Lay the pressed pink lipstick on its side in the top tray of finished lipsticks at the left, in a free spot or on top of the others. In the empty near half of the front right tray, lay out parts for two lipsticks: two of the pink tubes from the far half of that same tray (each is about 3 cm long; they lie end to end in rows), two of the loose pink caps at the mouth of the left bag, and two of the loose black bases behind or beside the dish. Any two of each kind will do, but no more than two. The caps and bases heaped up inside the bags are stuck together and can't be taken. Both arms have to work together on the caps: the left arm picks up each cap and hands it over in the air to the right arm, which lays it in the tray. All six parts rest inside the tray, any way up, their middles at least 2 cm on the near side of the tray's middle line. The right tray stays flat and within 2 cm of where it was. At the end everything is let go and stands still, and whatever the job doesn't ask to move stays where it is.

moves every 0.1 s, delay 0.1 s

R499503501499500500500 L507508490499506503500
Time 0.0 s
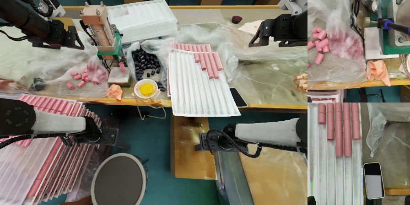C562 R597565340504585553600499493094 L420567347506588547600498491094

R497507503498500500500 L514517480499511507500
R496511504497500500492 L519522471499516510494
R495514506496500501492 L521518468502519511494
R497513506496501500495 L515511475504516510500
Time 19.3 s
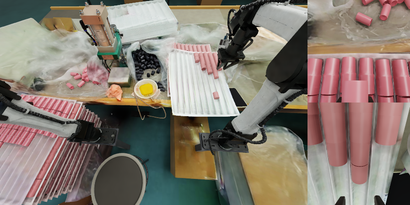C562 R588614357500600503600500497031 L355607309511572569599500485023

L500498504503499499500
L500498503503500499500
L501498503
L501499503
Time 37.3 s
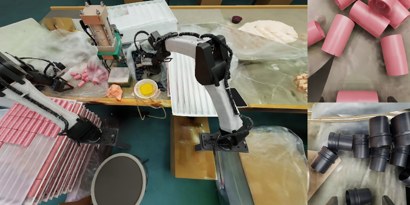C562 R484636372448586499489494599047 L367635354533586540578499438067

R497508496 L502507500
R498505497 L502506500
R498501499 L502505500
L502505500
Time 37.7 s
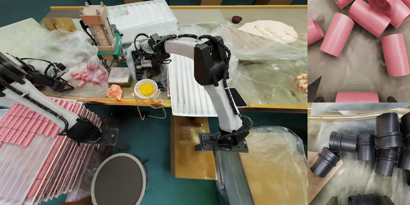C562 R483639371448585497488496599047 L368636354533586540578499438067

L502505500
L502505500
L502505500
L502505500
L502505500
L502504500
L500502501
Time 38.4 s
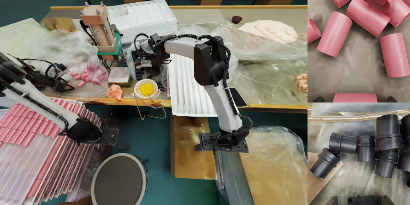C562 R483639371448585497487495599047 L368637353533586540578499438067

hold
hold
hold
R500499500500500500493 L500500501501499500493
R500499500500500500493 L500500501501499500493
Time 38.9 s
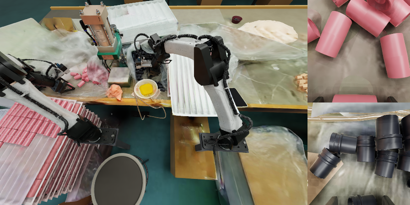C562 R483639371448585497487495599046 L368637354533586540578499438066

R500499500500500500486 L500500500500499500486
R500499500500500500486 L500499500500500500486
R500499500500500500486 L500499500500500500486
R500499500500500500486 L500499500500500500486
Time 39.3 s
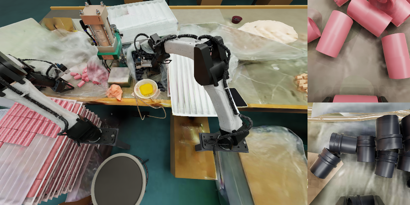C562 R483639371448585497487495599028 L368637354533586540579499438048

R500499500500500500486 L501499500500500500486
R500499500500500500486 L500499500500500500486
R500499500500500500493 L500499500500500500493
R500499500500500500493 L501499500500500500493
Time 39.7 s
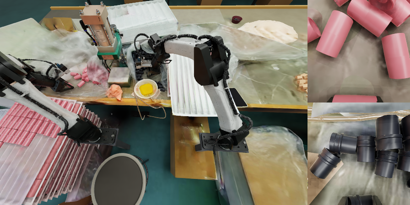C562 R483639371448585497487495599026 L368637354533586540579499438041

R500483500500500500493 L497484496500500500493
R500467500 L494470492
R500446500 L505455486501502498490
R501433498 L517442483503505497490
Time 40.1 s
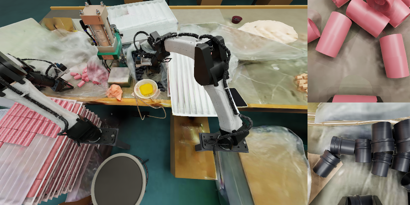C562 R482634371447585498487494599026 L368636353534586539579497438041

R511441488497501498490 L532446482504507496490
R521458477495502497490 L541453485506508495490
R531473468492503495490 L550465487507509493490
R526472475495503497490 L541478490505507493490
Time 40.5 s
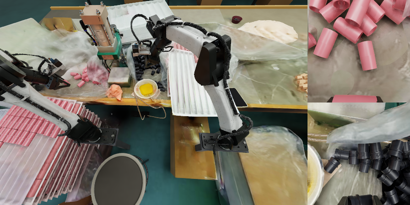C562 R483620371446584498487494599026 L374625349537584539576497435041

R527460479500504500490 L542479493505507493490
R530458477502505501490 L543476494506507494490
R538461472501506501490 L550473492507508493490
R528465486503505503490 L538474495507507495490
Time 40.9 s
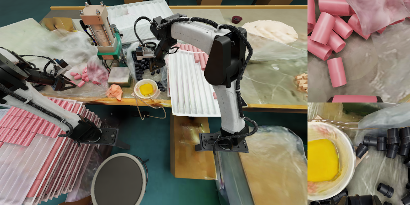C562 R490617360450586492487501599026 L386623346544582537571493430041

R528467489504506504490 L538475495507507494490
R529471486504506503490 L541477493507507493490
R536473476502507502490 L551477491507508492490
R526471485503506503490 L540477493506506493490
